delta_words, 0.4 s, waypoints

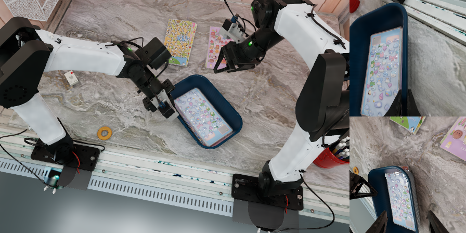R 148 590 432, -52 85 1, 80 49 36, 55. L 2 663 324, 60 71 -37, -76 37 -53, 8. Camera 725, 0 91 42, 100 0 0

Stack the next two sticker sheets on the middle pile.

R left 21 up 7 near 61 tipaway 1 ccw 10 tipright 10 open 17 L left 1 down 7 away 10 tipaway 2 ccw 2 tipleft 1 close 8
